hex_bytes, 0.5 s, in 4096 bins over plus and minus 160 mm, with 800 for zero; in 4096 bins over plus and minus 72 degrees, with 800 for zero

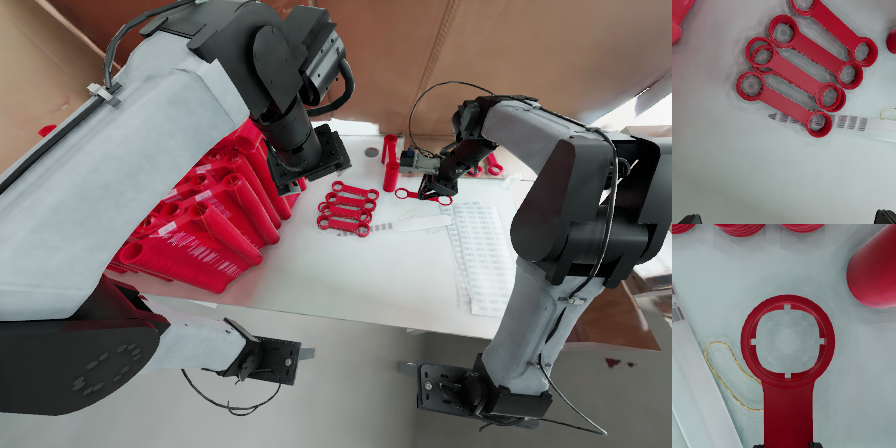R 194 489 363, -38 92 4, 27 7 96, 20. L -58 306 273, 9 95 29, 94 -18 28, 76. Camera 551, -7 87 50, 100 8 0

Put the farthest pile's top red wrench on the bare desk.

6D39958D28077FF7E4D278AB9A0CF792D76C46C415
